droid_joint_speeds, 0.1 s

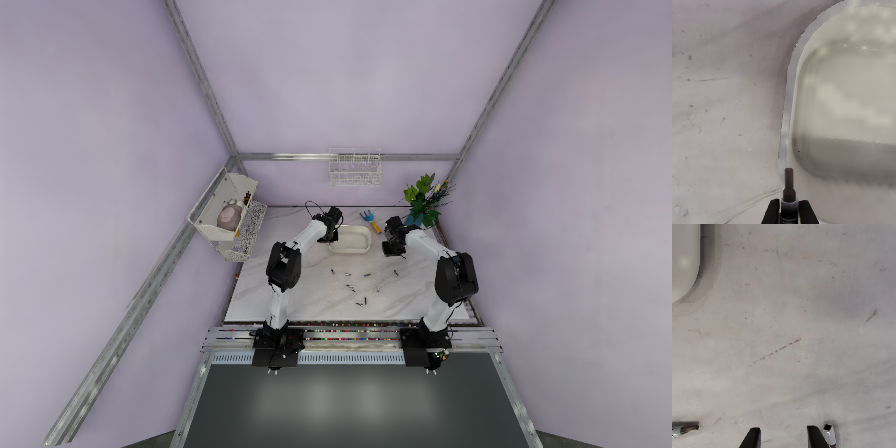R joints 16 102 77 -53 -1 10, 357 -197 91, 18 7 -98, 12 -99 -5, 25. L joints -27 119 103 -56 -11 -32, 432 109 109, 34 2 -94, 9 -100 1, 10. Camera -127 70 919, 63 0 -77, 0 -100 0

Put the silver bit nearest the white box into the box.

[-0.06, -0.21, -0.31, 0.09, 0.00, -0.17, 0.74, -0.06, 0.54, 0.81, -0.23, 0.02, 0.04, 1.00]
